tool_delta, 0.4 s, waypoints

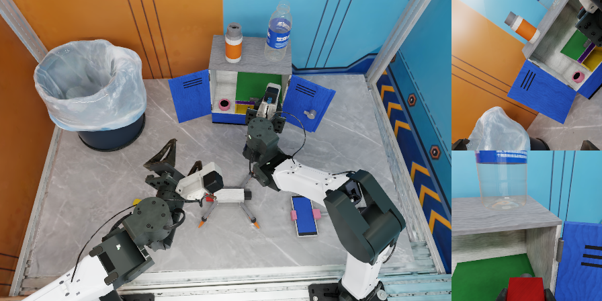R 129 631 500, 31 -1 95, 95 0 -31, 26. L -87 554 281, 21 7 98, 54 82 -18, 84. Camera 860, 0 88 47, 100 0 0

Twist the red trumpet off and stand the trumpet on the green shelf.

R499498514501501500490 L500499500500500499501
